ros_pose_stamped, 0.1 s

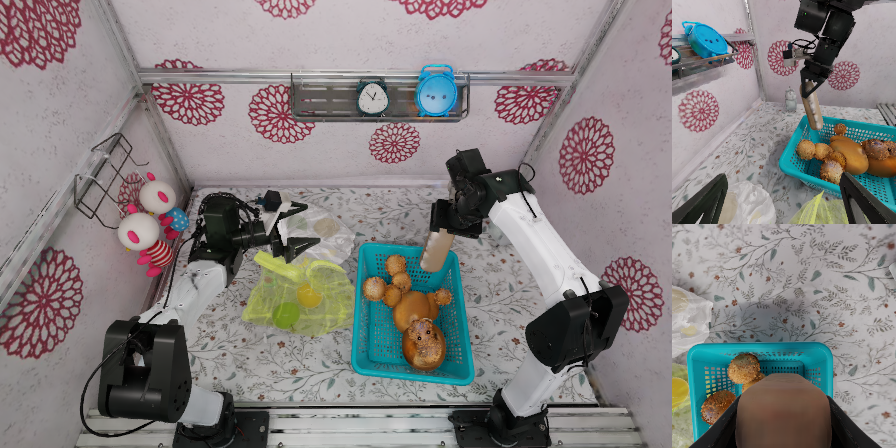R 386 -207 236, 37 6 -93, -14 -98 -11, 59. L 358 118 292, 31 -95 -9, -95 -31 -9, 91. Camera -127 61 885, 63 -1 -78, -1 -100 0
right_pose: {position: {x: 0.3857, y: -0.2070, z: 0.2361}, orientation: {x: -0.979, y: 0.079, z: -0.183, w: 0.044}}
right_gripper: {position: 0.0586}
left_pose: {position: {x: 0.3582, y: 0.1183, z: 0.2917}, orientation: {x: 0.580, y: -0.459, z: 0.562, w: 0.370}}
left_gripper: {position: 0.0910}

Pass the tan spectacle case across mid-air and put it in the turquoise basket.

right_pose: {position: {x: 0.3932, y: -0.2150, z: 0.2009}, orientation: {x: -0.982, y: 0.101, z: -0.157, w: 0.010}}
right_gripper: {position: 0.0184}
left_pose: {position: {x: 0.3629, y: 0.1198, z: 0.2803}, orientation: {x: 0.593, y: -0.452, z: 0.552, w: 0.374}}
left_gripper: {position: 0.0920}
